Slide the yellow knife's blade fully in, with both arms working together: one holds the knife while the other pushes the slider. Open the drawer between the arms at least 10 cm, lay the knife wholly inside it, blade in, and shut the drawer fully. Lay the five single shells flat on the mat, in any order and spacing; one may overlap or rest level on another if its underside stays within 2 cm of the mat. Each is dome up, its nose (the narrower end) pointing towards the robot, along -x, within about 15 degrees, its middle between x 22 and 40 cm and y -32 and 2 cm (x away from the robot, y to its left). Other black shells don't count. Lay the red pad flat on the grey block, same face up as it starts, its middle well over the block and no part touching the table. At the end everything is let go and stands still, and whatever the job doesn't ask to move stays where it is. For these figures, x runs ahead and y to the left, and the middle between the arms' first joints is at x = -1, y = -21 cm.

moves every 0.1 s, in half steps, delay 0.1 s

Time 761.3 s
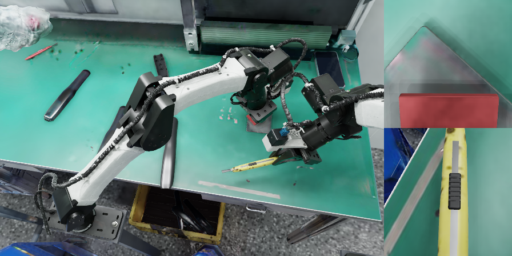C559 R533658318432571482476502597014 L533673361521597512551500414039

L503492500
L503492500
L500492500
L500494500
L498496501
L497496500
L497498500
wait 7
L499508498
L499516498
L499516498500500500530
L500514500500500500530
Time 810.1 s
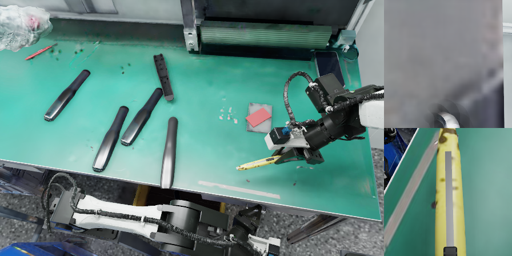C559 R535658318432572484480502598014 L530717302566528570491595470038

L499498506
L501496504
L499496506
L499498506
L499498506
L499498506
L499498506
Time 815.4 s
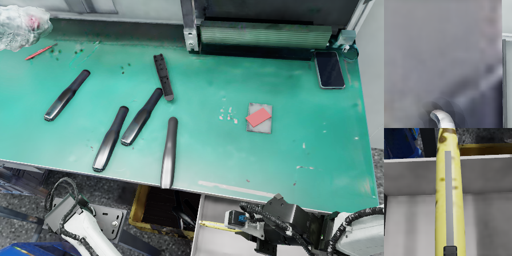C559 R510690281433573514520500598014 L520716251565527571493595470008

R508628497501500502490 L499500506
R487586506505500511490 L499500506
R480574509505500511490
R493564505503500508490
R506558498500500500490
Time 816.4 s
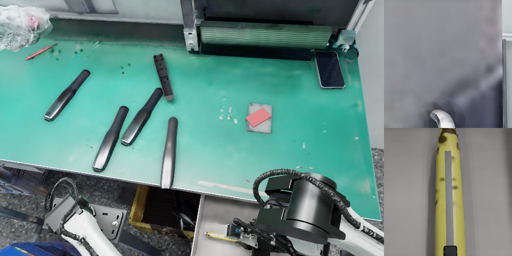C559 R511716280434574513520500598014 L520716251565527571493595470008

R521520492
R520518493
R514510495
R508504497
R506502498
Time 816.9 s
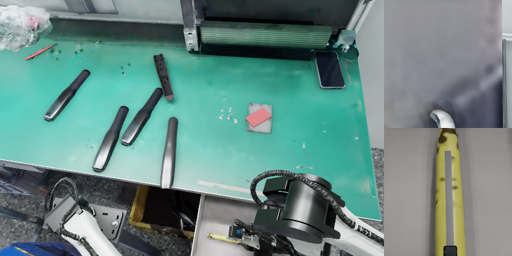C559 R513718279436576512520501598014 L520716251565527571493595470008

R504502499
hold
hold
hold
R523488491496500488523
R545476480490500475523
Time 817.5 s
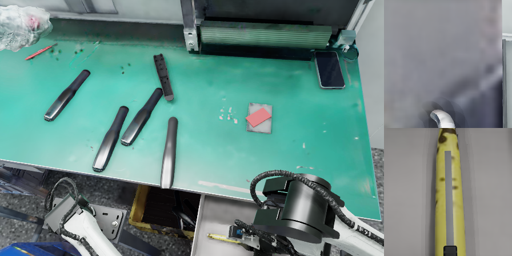C559 R514718279436576512520501598017 L520716251565527571493595470008

R555434478488500472519
R549394480489500474500
R549370490491506477500
R561370493490514473500
R576374493490526468500 L510498490498504497494
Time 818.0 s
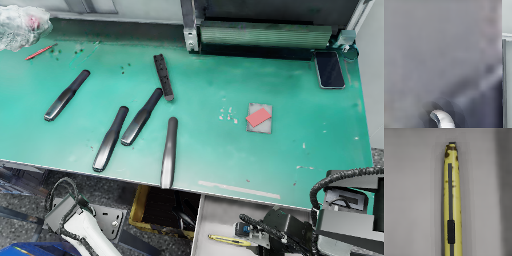C559 R517693278439579512521501598036 L520716251565527571493595470008

R587378492490538465500 L524496478494506492494
R606384486489548464500 L532492504494508492494
R610382483490554465500 L539490531494508492494
R645408476493558466500 L543488568495506493494
R681434472493564466500 L547486601
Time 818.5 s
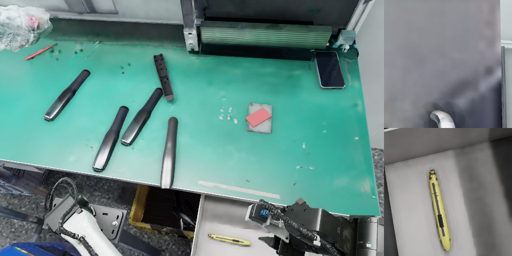C559 R526662277444579526544502590036 L521717254568528568493595469007

R691462468494558470500 L548486623500500497494
R680466470498552480500 L546486627503500498494
R636468474498536487500 L545488625
R601470480501522492500 L542488622507504500494
R568480496501518492500 L538492625507502500494
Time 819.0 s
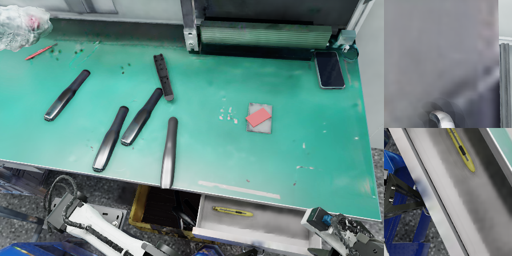C559 R549653269452581534561503579036 L525717277567530568492594466007

R548488505503514490500 L534494628510500500494
R535488515504514495500 L527494611512498499494
R525484511503510498500 L523496594513498501494
R520482511504506499500 L517496572512500499494
R517480510506506501500 L515496556512502499494
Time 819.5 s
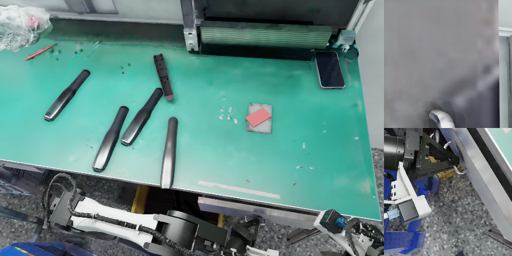C559 R553653268457583535565501576036 L529717296565531569492594466007

R514484510504504499500 L511498551510500500494
R512494506 L509498550510500500494
R508500501 L506498540510500500494
R504500499 L505498531510500500494
L505498524510500500494
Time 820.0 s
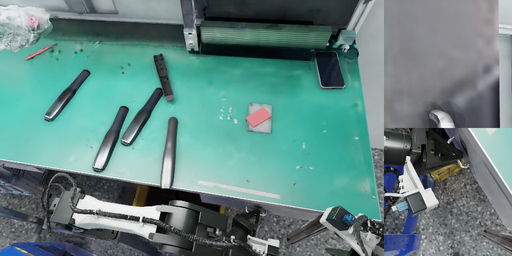C559 R555652269458583537566499575036 L530717301565531569492594466007

L502498520510500500494
L502498520510500500494
L502498520510500500494
L503498518510500500494
L503498515510498500494
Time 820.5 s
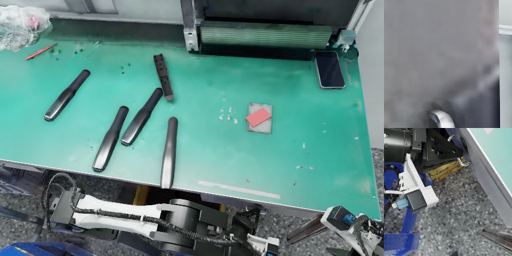C559 R555652269458583538566499575036 L530717302566530569492594467007

L501498509508498501494
L501498504506498501494
hold
hold
hold
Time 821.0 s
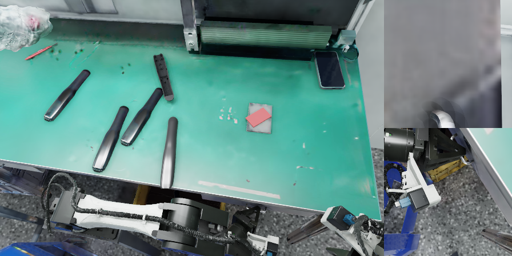C559 R555651269458583538566499575036 L530717303566528569493595469008

hold
L471496486502492503530
L443494472501486504530
L403488456502482516522
L385476442498482521500
L396416429492482520500
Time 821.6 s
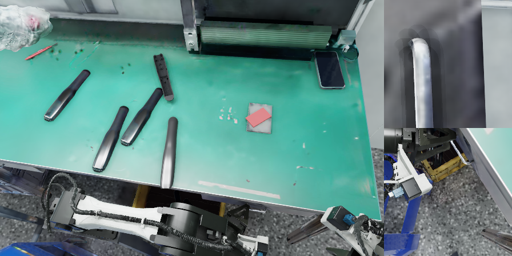C559 R555651269458583538566499575036 L516718303556531577484595473036

L405366428489480515500
L420326436484474509500
L419314445482470506500
L402320462482470513500
L392310469480468517500
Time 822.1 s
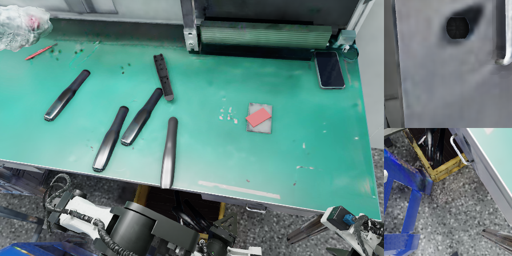C559 R555651269458583538566499575036 L507694292546537580485593465036

L391290492474466516500
L390280512470464514500
L378290542466462514500
L370318565467462519500
L366364588466462522500
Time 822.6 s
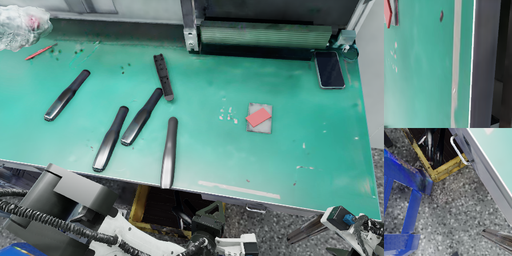C559 R555651269458583538566499575036 L498662294535547581493588452036

L367404589466466524500
L364438589463470521540
L362456588461476518540
L356484590462480515522
L359504585459484512500
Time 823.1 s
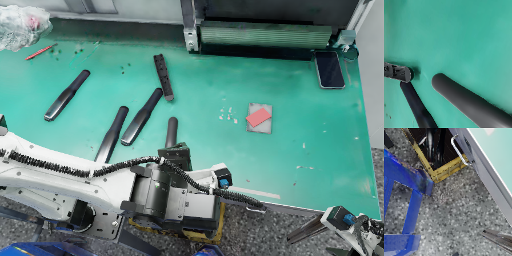C559 R555651269458583538566500575036 L475640321511563577510577436076

L367518579459488507500
L382522576459490497500
L396520579462490488500
L406518579464490481500
L413516581468488476500
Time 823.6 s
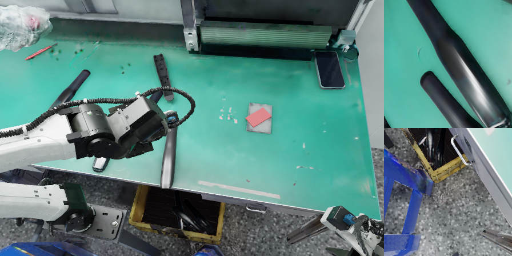C559 R555651269458583538566500575036 L443642346489576564527564428077

L420516581470488472500
L427514584472486468500
L434508591475486464500
L441496601481484459500
L444490604487480458500
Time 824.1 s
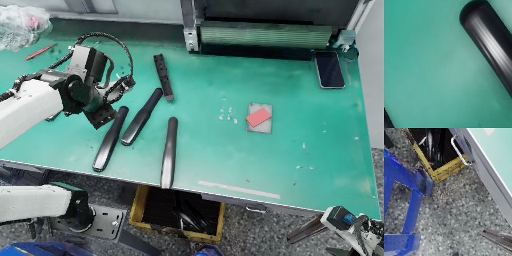C559 R555651269458583538566500575036 L414647366479588543553547430077

L445492603489478456500
L446494600488476455500
L445496595486472453500
L448498589484470453500
L450498589486470453500
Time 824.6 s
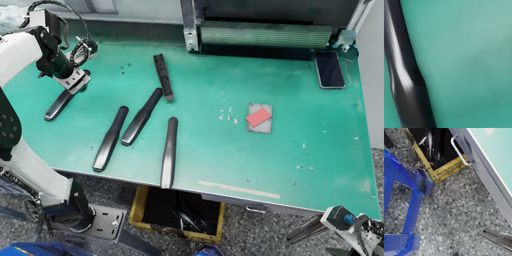C559 R555651269458583538566500575036 L392648389483592534574535442077

L452496591489470454500
L470492575494476460500
L492490557497482465500
L529490521495490469500
L553490499495496472500
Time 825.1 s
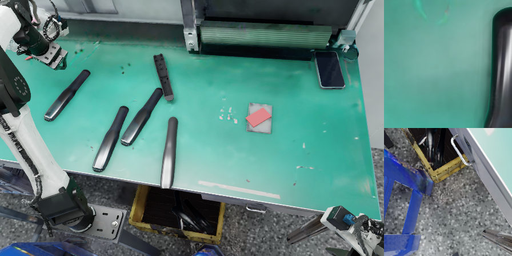C559 R555651269458583538566500575036 L371649410486594532587527458077

L561492486495500472500
L561490486496500473500
L559490490497500475500
L557488491498500477500
L551488496499502478500
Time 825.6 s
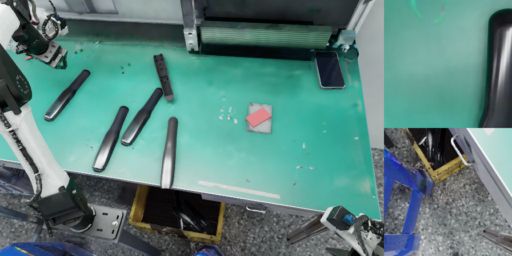C559 R555651269458583538566500575036 L373649409490595528589521459077

L540486498501502484500
L533486501502504489500
L523490501503504493500
L511488502
L501490502
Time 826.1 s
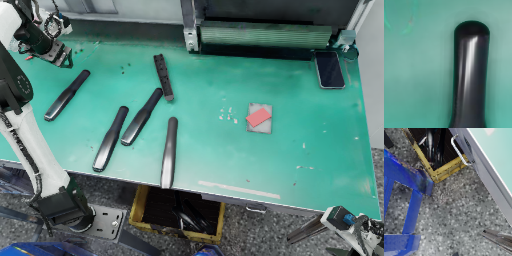C559 R555651269458583538566500575036 L378649409498596528590514458077

L496490501
L496490501
L496490501
L496490501
L496490498
L496492498
L496494498
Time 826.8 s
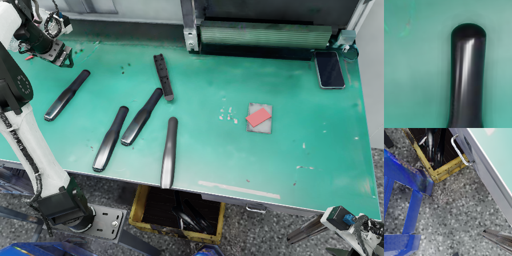C559 R555651269458583537566500575036 L378648409498596529590514458077

hold
L498506497
L499506498
L499506498
L499506498
L499506498
L499506498
L499506498
L499506498
L507546465480500497500
L519584433464500494500
L506614481460502492500
L487622541464502494500
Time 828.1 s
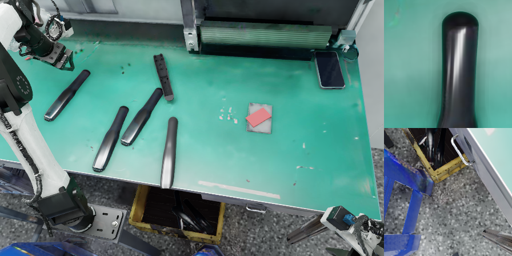C559 R555651269458583537566500575036 L380653403500598519590508457077

L484624558475502496500
L498626518478502496500
L512602469474502494500
L512580472480502497500
L511570480485502496500
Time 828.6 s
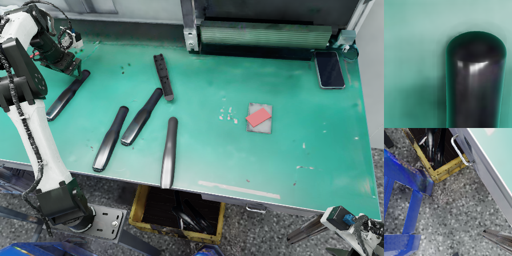C559 R555651269458583537566500575036 L377668411502599512590503457077

L510564483486502498500
L509554491489502498500
L507550493492502499500
L508550494492502499500
L508550494492502499500
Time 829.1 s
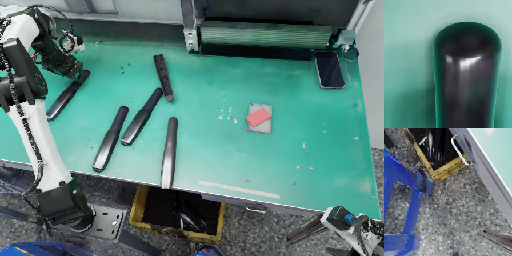C559 R555651269458583537566500575036 L377670410503600509590501457077

L507542495492502499500
L503528498
L500508500
hold
hold
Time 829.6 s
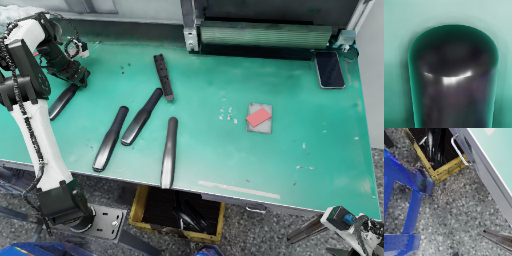C559 R555651269458583537566500575036 L378676408503600504590499456077

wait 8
L498502501500498500460
L500502503502498499460
L503502498499498498460
L502502496499498498462
L502502496499498498468
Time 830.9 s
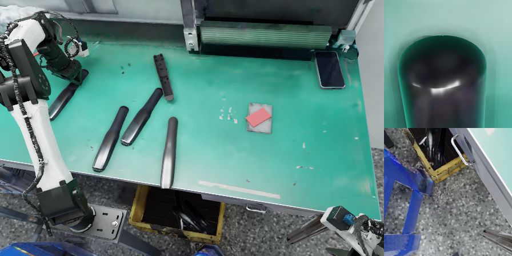C559 R555651269458583537566500575036 L378676410502600506590500455034

L502502496499498498468
L502502496499500498468
L506472491499506498490
L509440489496512498490
L537408476500536500490
L562380466506556501490
L602376443507576500490
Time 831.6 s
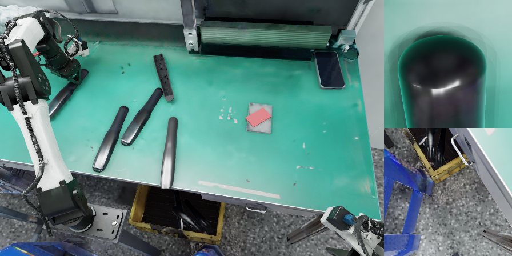C559 R555651269458583537566500575036 L380674407504600503584498446034

L629364430511588502490
L644378420514590500490
L646404416514590500490
L642432414513588498490
L640446418515588497490
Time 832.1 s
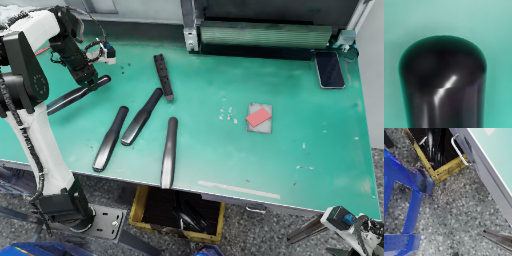C559 R555651269458583537566500575036 L408662388506600496544494410034

L641450419517590496490
L641448419518590494490
L641448419517588493490
L640452418516588491490
L639456416514588492490
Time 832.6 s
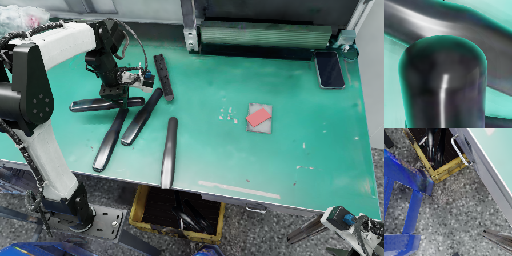C559 R555651269458583537566500575036 L438661369504600493487493401034

L638458412511588492490
L637458410510588490490
L633460408509588491490
L630460407507586490490
L630458407506584491490
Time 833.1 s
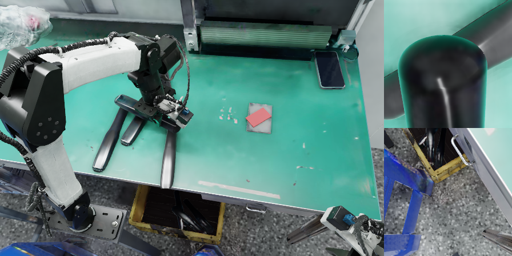C559 R555651269458583537566500575036 L467660349501600491433494426034

L636460411506584491490
L638466412503586493490
L632484409500588497490
L627494410500590497490
L623510418501584494490
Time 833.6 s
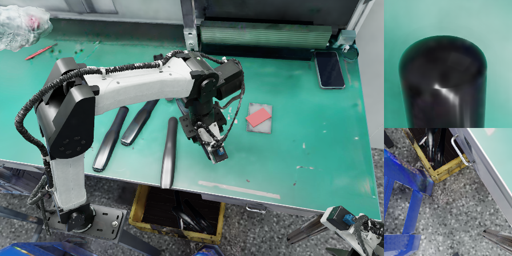C559 R555651269458583537566500575036 L498661331501600493403500474034

L620522427503576493490
L576536448502552496490
L538544468500532497490
L508532487500516500490
L496526498500508500490
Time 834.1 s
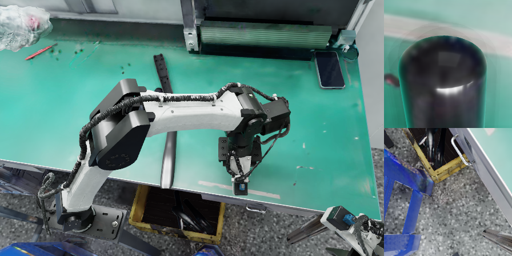C559 R555651269458583537566500575036 L513672320499600493400499507034

L494510499499506498490
L497498500
L501486502
L501486502
L501486502
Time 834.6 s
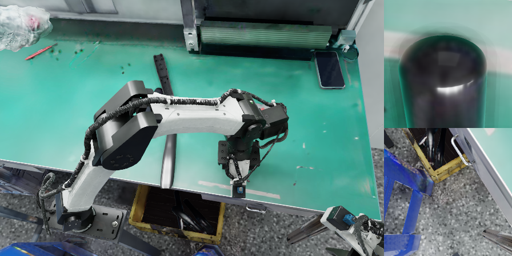C559 R555651269458583537566500575036 L513676320498600492400498509034

L498486501
L497486500
L498486501
L497486500
L499486498
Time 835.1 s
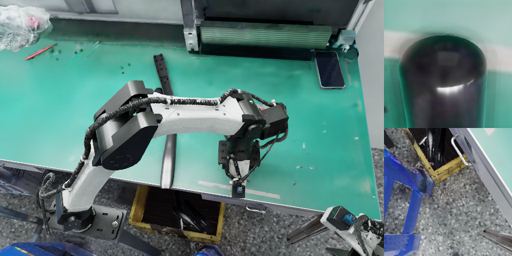C559 R555651269458583537566500575036 L513676320498600492400499510034

L500486500
L500486500
L500486500
L500494500
L500504500
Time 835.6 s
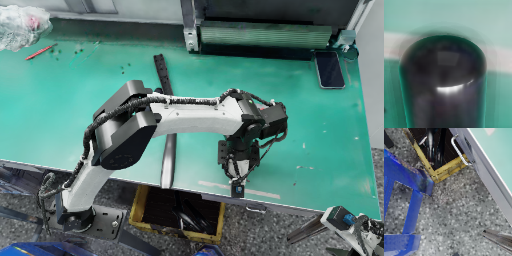C559 R555651269458583537566500575036 L512676320498600491401499510034

L501506502503500500528
L502504503503498500528
L502504503503498500525
L502504503
L502504503
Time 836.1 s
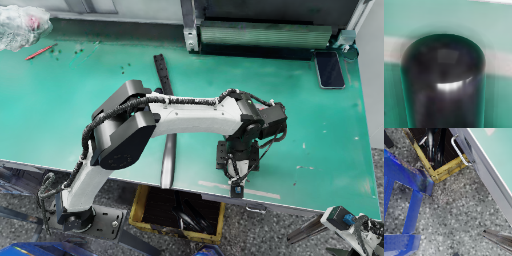C559 R555651269458583537566500575036 L512676319498600491401499510060

L502504503
L502504503
L493472500501488504500
L484438494500478510500
L493406500499456506500
L506376508500438497500
L487382534503418493506
L458400555499402496506
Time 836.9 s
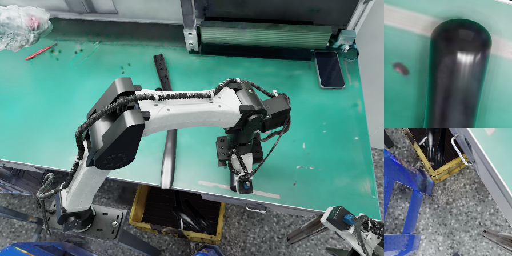C559 R555651269458583537566500575036 L513663321502600492401501486063

L433432567496394501500
L420458567492392503500
L413478564490394503500
L415482567491394501500
L416480582495392496500
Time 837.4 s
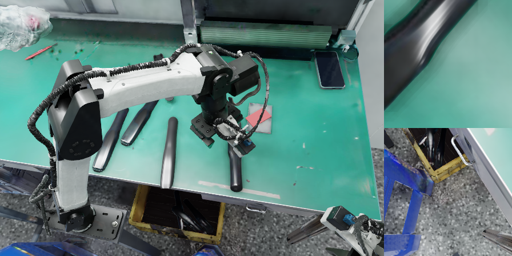C559 R555651269458583537566500575036 L497653336506600494431500428066

L417478593500390493500
L420482594501392492500
L427484594503392490500
L432488590506394491500
L432490590507394493500
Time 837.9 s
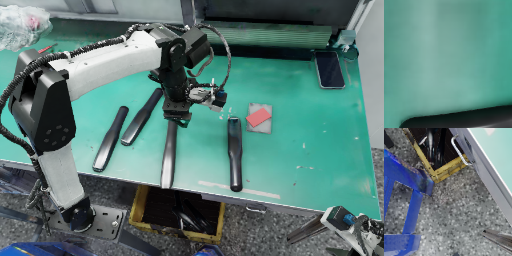C559 R555651269458583537566500575036 L477651354509600498493499400066

L428488593508392494500
L426486597509392496500
L422486597510392497500
L421484600512392499500
L424482603514398500500
